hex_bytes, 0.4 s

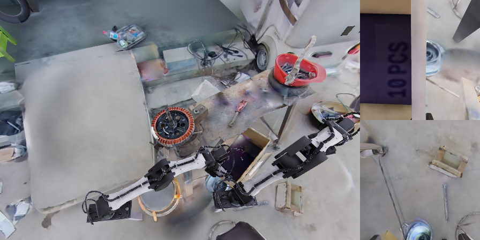R 685 853 341, 40 91 7, 13 2 -99, 65. L 204 1052 273, 42 90 -12, -66 20 -73, 6. Camera 1529, -2 86 52, 100 2 0

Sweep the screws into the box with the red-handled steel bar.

85BA528197AF7B593C4BC7727EF9FC8D1857988FFF
